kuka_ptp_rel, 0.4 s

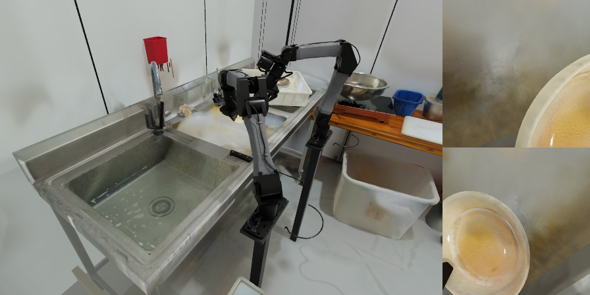R joints 26 80 74 -60 5 74, 295 -178 257, 39 11 -91, -69 -62 -37, 61. L joints -40 131 124 -65 14 -34, 369 -52 185, 7 -36 -93, -16 -92 35, 6. Camera -193 848 707, 48 -68 -55, -82 -58 0

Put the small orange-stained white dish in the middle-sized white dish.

R: PTP_REL {A1 0.08, A2 -0.13, A3 -0.26, A4 0.26, A5 0.21, A6 0.12}
R: GRIP(61.6)
L: PTP_REL {A1 -0.36, A2 0.00, A3 -2.54, A4 2.85, A5 -0.09, A6 -0.02}
L: GRIP(0.0)
